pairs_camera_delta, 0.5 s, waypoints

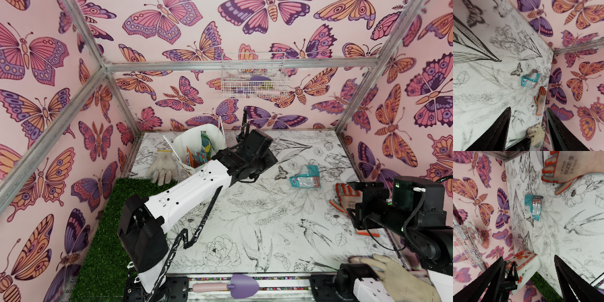R 367 135 562, -5 -11 99, 6 99 11, 78. L 142 38 683, 52 1 86, 69 -60 -41, 53. Camera 798, -1 -64 -77

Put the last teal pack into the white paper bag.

R: position x=+0 y=+0 z=+0 rotation rx=-0.1 ry=+0.0 rz=-0.1 grip=+1 | L: position x=+83 y=+29 z=+66 rotation rx=-2.6 ry=+15.9 rz=-4.2 grip=+1
